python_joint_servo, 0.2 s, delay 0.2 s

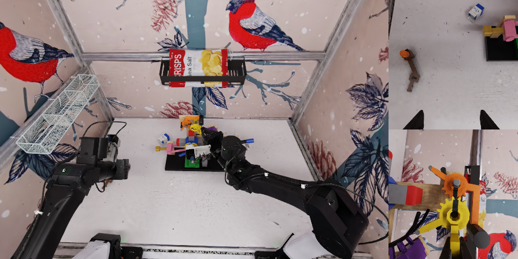R joints 41 87 51 35 11 -94, 386 -16 275, 87 49 -2, -1 6 100, 8. L joints -3 53 59 -58 -2 -3, 249 294 217, 61 0 -79, 0 -100 0, 60. Camera -120 -6 802, 70 4 -72, 3 -100 -2
right.servo_j([0.720, 1.525, 0.895, 0.609, 0.199, -1.637])
right.gripper.move(0.008)
left.servo_j([-0.052, 0.929, 1.032, -1.010, -0.033, -0.055])
left.gripper.move(0.060)

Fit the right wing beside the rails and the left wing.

right.servo_j([0.705, 1.551, 0.920, 0.609, 0.183, -1.638])
right.gripper.move(0.000)
